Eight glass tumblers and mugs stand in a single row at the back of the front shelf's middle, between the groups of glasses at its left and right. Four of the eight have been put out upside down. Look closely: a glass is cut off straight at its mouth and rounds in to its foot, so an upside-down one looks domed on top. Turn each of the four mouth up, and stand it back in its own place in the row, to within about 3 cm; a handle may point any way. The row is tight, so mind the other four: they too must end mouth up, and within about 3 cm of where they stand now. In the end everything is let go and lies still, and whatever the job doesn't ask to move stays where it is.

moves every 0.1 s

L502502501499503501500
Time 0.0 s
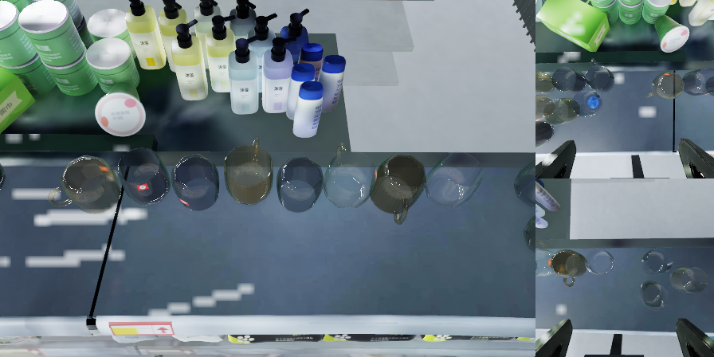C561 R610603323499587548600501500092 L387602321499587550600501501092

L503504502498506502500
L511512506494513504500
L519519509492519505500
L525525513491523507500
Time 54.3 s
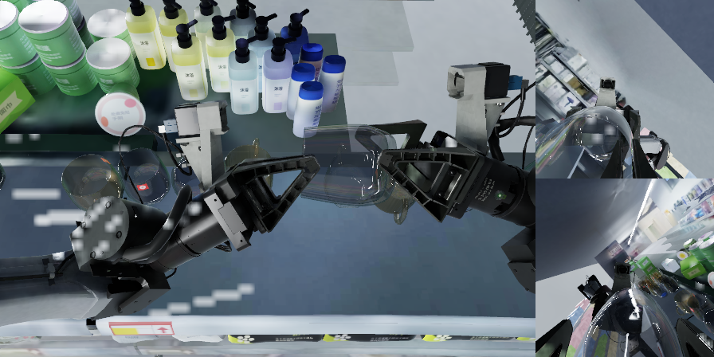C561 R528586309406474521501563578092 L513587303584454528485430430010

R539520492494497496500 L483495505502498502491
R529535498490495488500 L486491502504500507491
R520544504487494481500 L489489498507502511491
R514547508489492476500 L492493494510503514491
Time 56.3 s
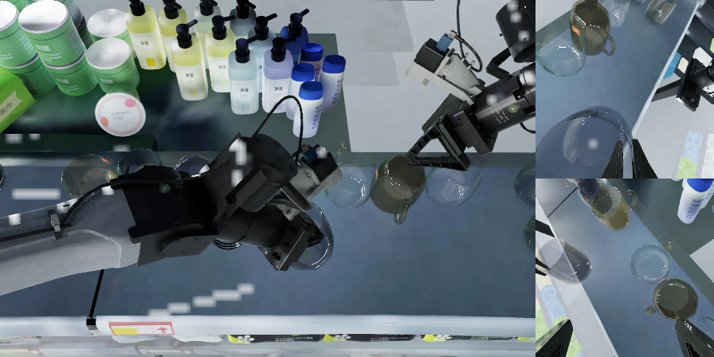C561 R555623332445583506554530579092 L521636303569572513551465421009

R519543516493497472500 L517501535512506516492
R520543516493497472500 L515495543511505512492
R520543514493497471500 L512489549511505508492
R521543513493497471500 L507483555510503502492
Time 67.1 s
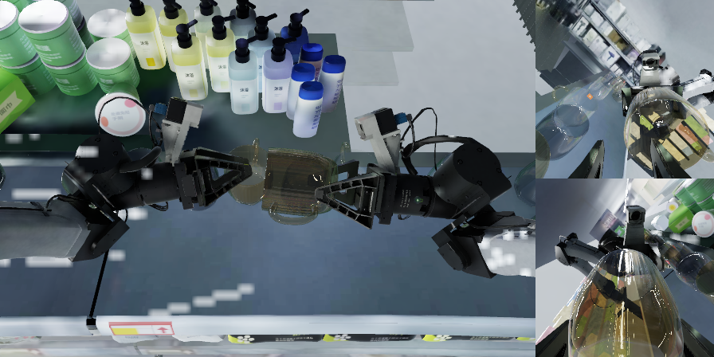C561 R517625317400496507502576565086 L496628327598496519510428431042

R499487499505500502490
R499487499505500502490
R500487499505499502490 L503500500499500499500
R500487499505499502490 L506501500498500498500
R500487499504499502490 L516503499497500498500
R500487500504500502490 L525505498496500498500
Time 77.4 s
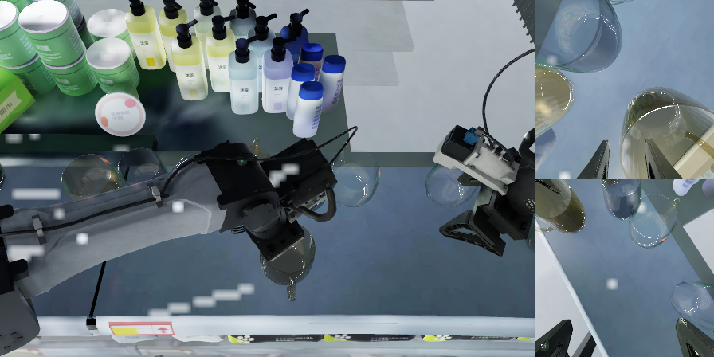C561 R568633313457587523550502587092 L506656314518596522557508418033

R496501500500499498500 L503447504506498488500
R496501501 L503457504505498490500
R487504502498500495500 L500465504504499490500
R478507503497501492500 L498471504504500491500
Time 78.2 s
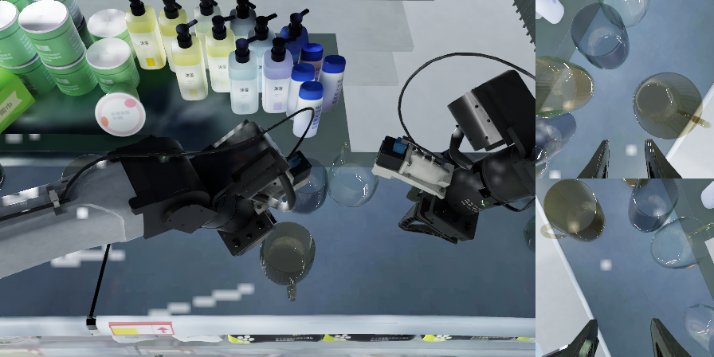C561 R550635311465592515540500591046 L497643313533590528554507416033

R466511511498507489500 L462475504502506489500
R466511511499507489500 L463477502502507489500
R466512510498507488500 L464479501501508488500
R467513508498506488500 L464479500501508488500
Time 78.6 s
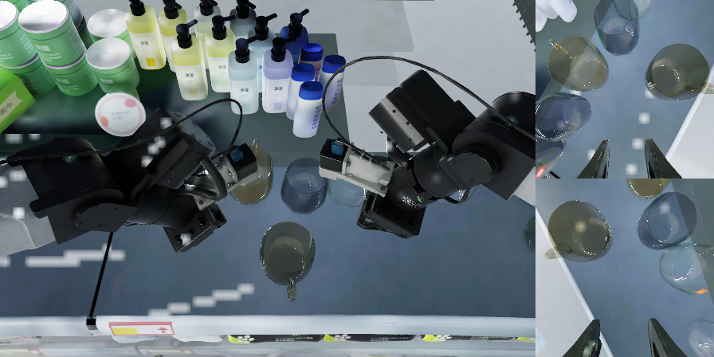C561 R536637312474596513540498592044 L482638313542586529550504413033

R466512509499506488500 L465479500502508488500
R466512509499506488500 L466479499502509488500
R465513510499505489500 L467479499502509488500
R469513510500505490500 L470480499502509489500
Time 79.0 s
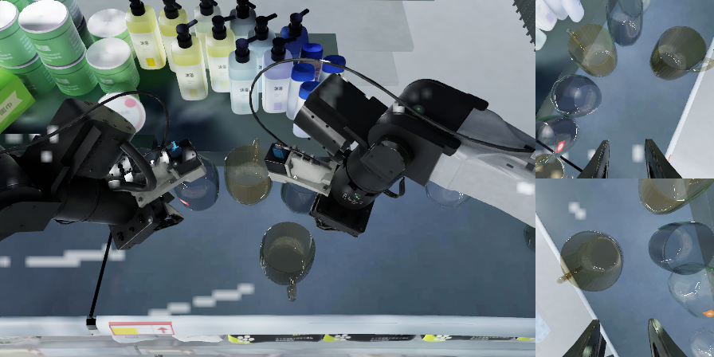C561 R522639313484598509539498592044 L468634312550582528545502411033

R479512509501505492500 L481482499502508490500
R487513507501505493500 L485484498501508491500
R493513507501504493500 L486488498500507492500
R495515506501504493500 L486488498500506492500
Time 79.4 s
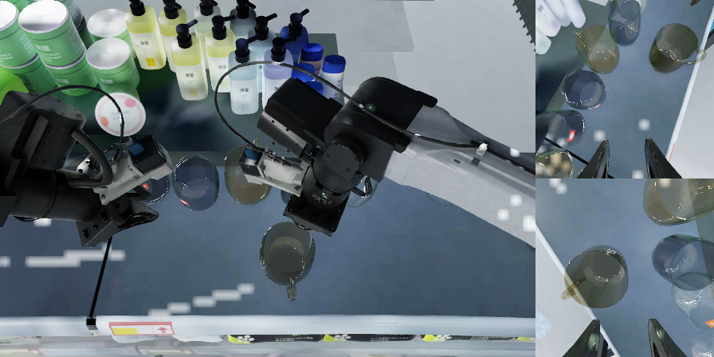C561 R517640313488599509539496592044 L462632312556579527541502409033

R496516506501503494500 L489487498501505493500
R498514505501503494500 L493488498500504493500
R500514505501503495500 L495489499500504494500
R501515504501503496500 L495490499500503494500
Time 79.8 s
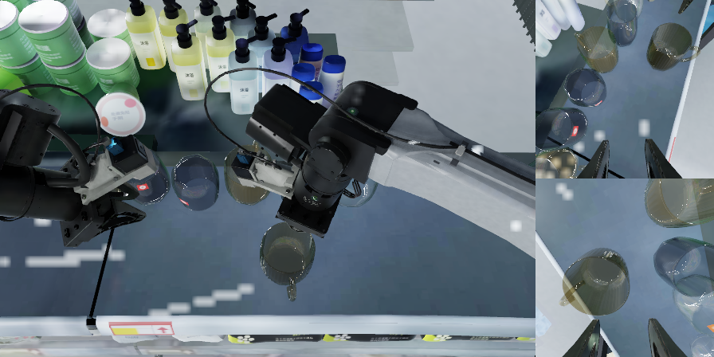C561 R515642313491599509539495592044 L458631311560576525538501407033

R502517504501503496500 L495490500500503494500
R502520504501503496500 L495489500500503493500
R504521503500503495500 L497490500500503494500
R507523501499503494500 L500491499500502495500
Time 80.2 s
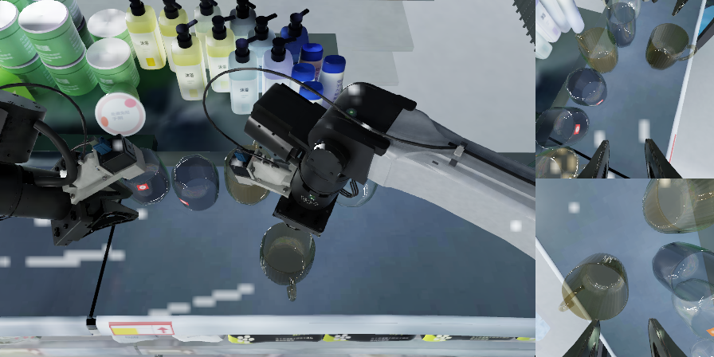C561 R513642314489599510540495592044 L456630311562575524536501407033

R507522500499503494500 L501492499500501495500
R507521500499503494500 L501492500499501496500
R507519501499503494500 L501491501499500496500
R507519501499502494500 L502490502500500496500
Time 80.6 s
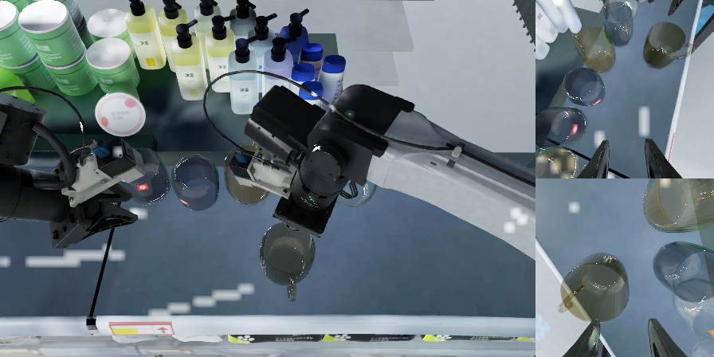C561 R514643314489599510540495592044 L456630310562575523534501406033

R506519501499502494500 L502490503500500496500
R507518501499502494500 L502490503500500496500
R507518501499502494500 L502490503500500496500
R506518501499502495500 L502490503500499496500
R506518501499502495500 L502490503500499496500
R507518501499502494500 L502491503500499496500
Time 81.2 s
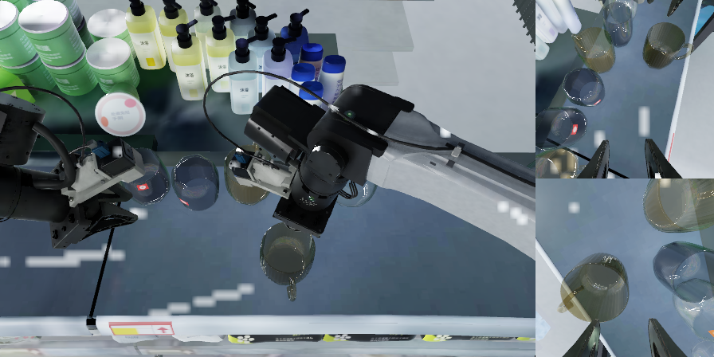C561 R514643314489599510540495592044 L456630310563575523534501406033

R507518501499502494500 L502491503500499496500
R507518501499502495500 L501491503500499496500
R506518501499502495500 L501491503500499496500
R507518501499502494500 L501491503500499496500
R507518501499502494500 L502491503500500497500
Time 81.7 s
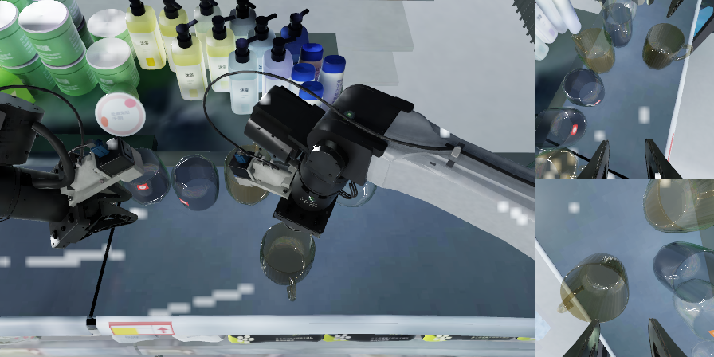C561 R514643314489599510540495592044 L456630310563574523534500406033

R507518501499502494500 L502491503500500497500
R507518501499502494500 L502491503500499497500
R507518501499502495500 L502491503500499497500
R507518501499502495500 L502491503500499497500
R506516501500502495500 L502491503500499497500
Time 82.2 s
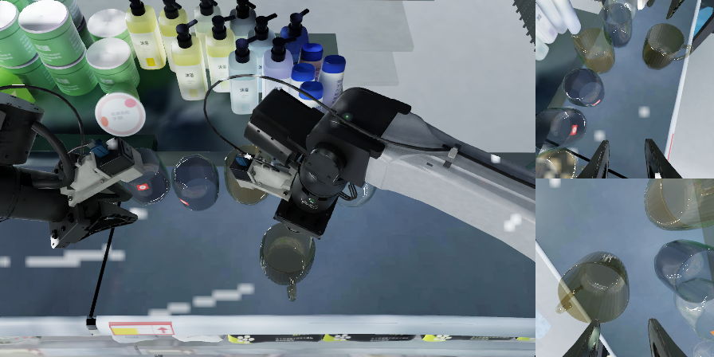C561 R514645314490599510540495592044 L456630310563574523534500406033

R505513501500502496500 L502491503500499497500
R505513501500502496500 L502491503501499497500
R504513501500502496500 L501492503
R504512501500502496500 L501492503
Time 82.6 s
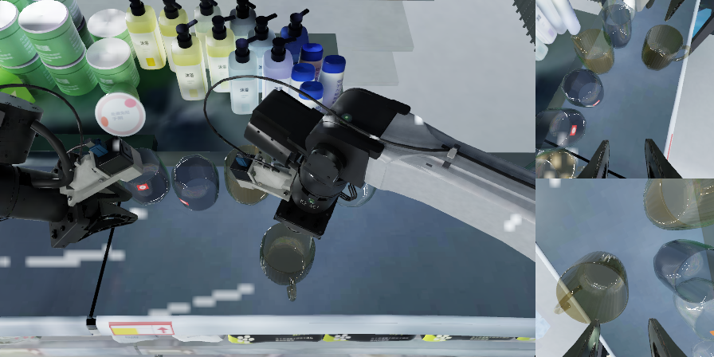C561 R514645314491599510540494592044 L456630310564574522534499406033

R504512501500502496500 L501492503
R504512501500502496500 L502493503
R504512501499502496500 L502493503
R503516502499502496500 L501493503
R502519504500502497500 L501493503
R502531506500502497500 L501493503
R503542506499502496500 L502493503
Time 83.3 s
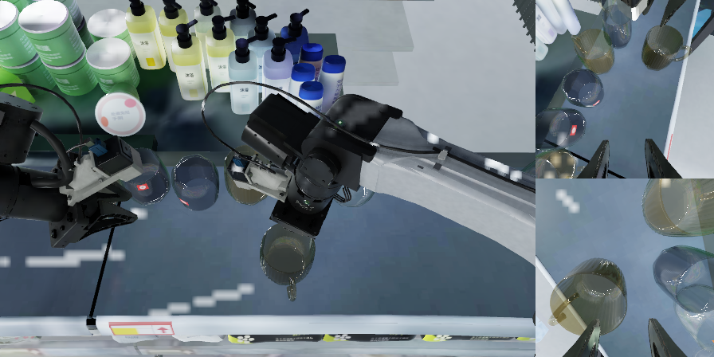C561 R513647315489599511540494592044 L456630310564574522534499406033

R506550503498502495500 L502493503
R508552502498502495500 L501493503
R510542500498502495500 L501493503
R510531499498502495500 L502493503
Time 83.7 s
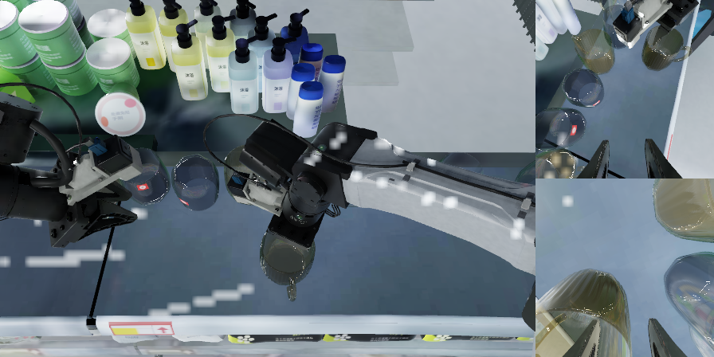C561 R512661316491599510540494592044 L456630310564574523534499406033

R509520500499502496500 L503494505500500501500
R508515501499502497500 L504495507499499503500
R508513501499502497460 L509502517497498510500
R508512501499502496460 L512511525495497516500
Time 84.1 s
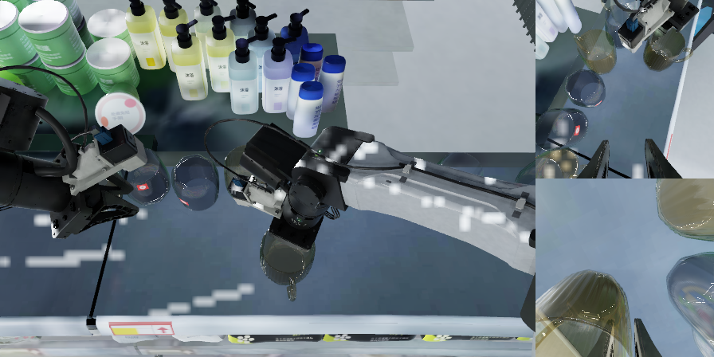C561 R512662316491599510540494592014 L457629313560577520535497406033

R508508500499502496482 L516517533494497520540
R508504500499502496493 L516518537495496522540
R508489501500502497493 L516517538496496521537
R507474502500502497493 L516516537497496520520
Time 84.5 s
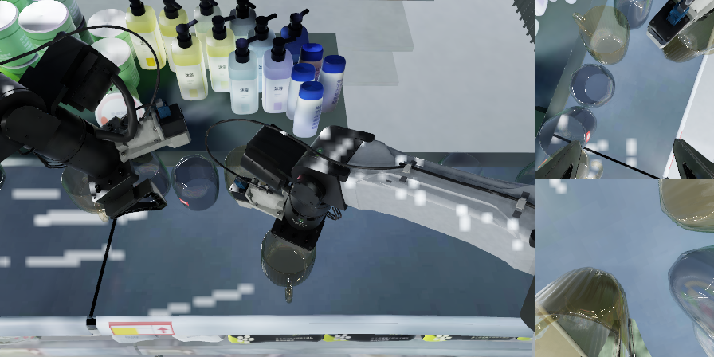C561 R515661314495600508540495592009 L462634324542590512537495407087

R502471505 L511513528499497516509
R496461511504502503493 L511513527499497515500
R500457509503502503493 L511513527498497516500
R501459508503502502493 L513513527499498515500
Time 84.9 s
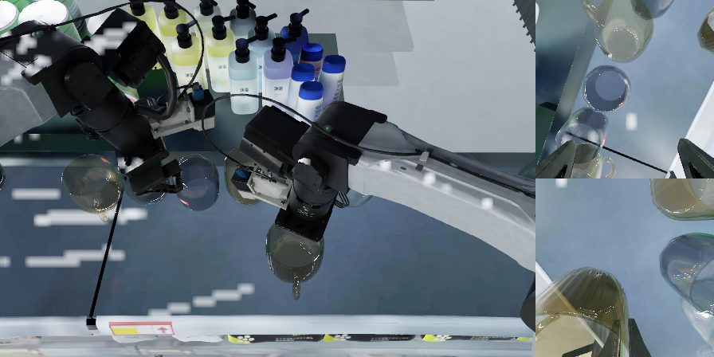C561 R516651314497600507540495592009 L466637332528596507540495408091

R510465508504501503493 L512522525498498517500
R522470508504501503493 L512526525497498519500
R536474507503501502493 L509531520498498516500
R546472504503501502493 L506536514500498512500
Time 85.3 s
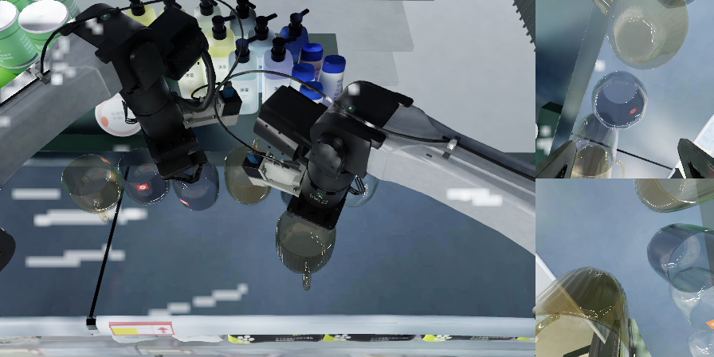C561 R521645316496600508541494591009 L469644339513599502542496409091

R549475501503500502493 L501530506501499508500
R549480499503499502493 L501524504502499505500
R548484497 L498522498500500506500
R547484498 L497517495498500506500
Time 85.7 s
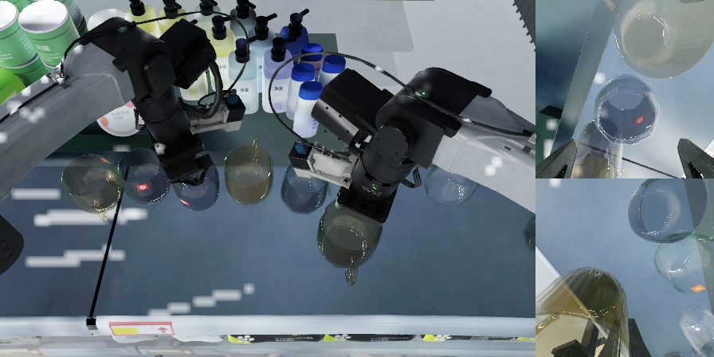C561 R537641317497600509542493590009 L469649341511599503543498410091

R545484498502498502493 L499511496499500505500
R545485498502498502493 L499511496499500504500
R545486497501498502493 L499511496500500504500
R546488496500498502493 L499511496499500504500
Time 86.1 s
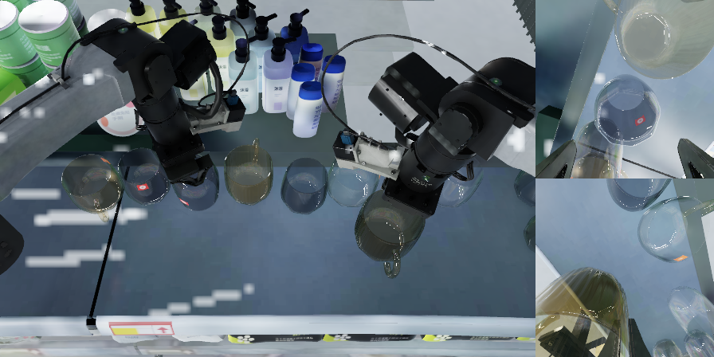C561 R551637318496599510543493590009 L469650341511599503543498410091

R544489502500497502493 L499510496499500505500
R542489507501497501493 L499508496500501504500
R537491516501496501493 L499508496500501504500
R533491521501496501493 L499508496500501504500
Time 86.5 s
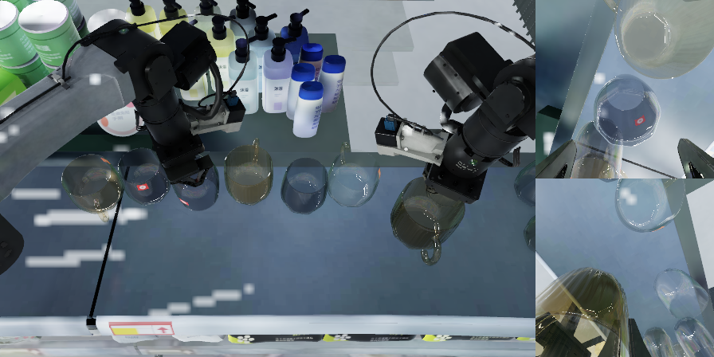C561 R565635322497600509544493589009 L469650341511599503543498410091

R523490531501496502493 L499508496500501504500
R513491540502496502493 L499508496500501504500
R505495544501496502493 L499508496500501504500
R503497543501497502493 L499507497500500504500
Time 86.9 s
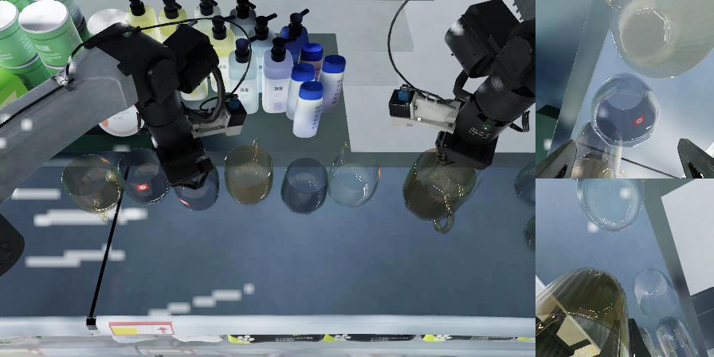C561 R569634333496600509543493590009 L469651340510599503542498409091

R502496543501498502493 L499505498
R502495542502499502493 L499504500
R501499535502499502493 L499504500
R502503527 L499504500
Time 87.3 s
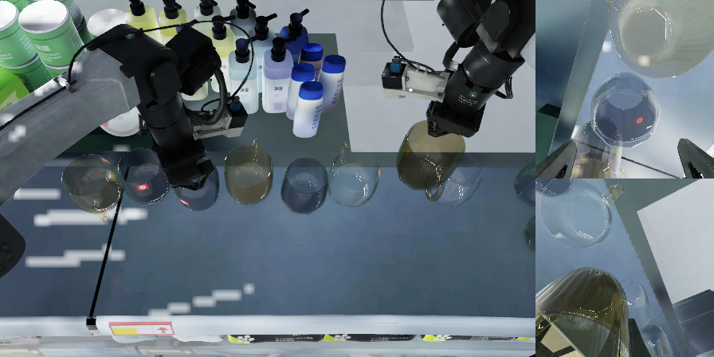C561 R569635348496599509542493591009 L469651340508600504542500409091

R502513515 L499504499
R502521509 L499504499
R502529503 L499504499
R504535496 L500503499
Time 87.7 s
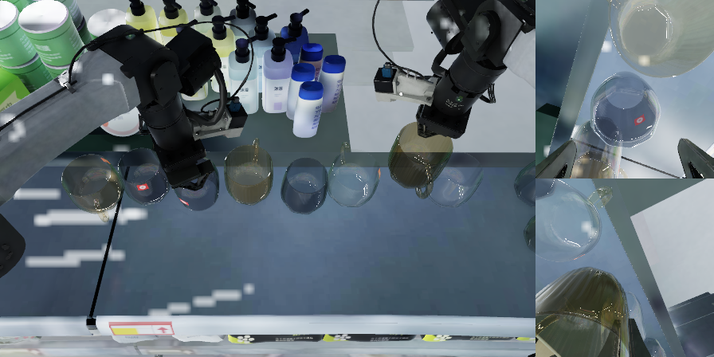C561 R568644352496599510541493591009 L469651340508600503543500410091

R504533494 L500503500
R504527495 L500503500
R504515495 L500503500
R504509496 L500503500
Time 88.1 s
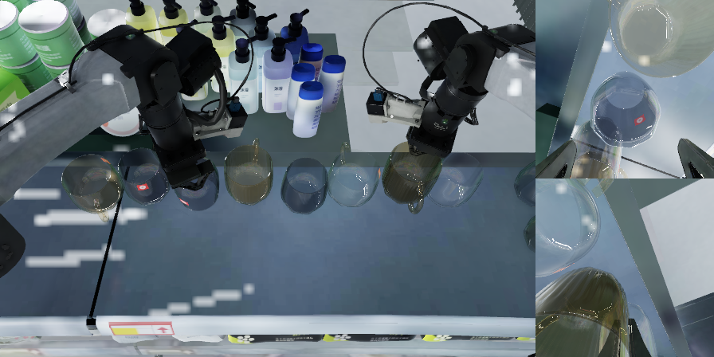C561 R568655351496600507541495591009 L469651340508600503543500410091

R504507498 L500503500
R504508497 L500503500
R504506497 L500503500
R504503497 L500503500
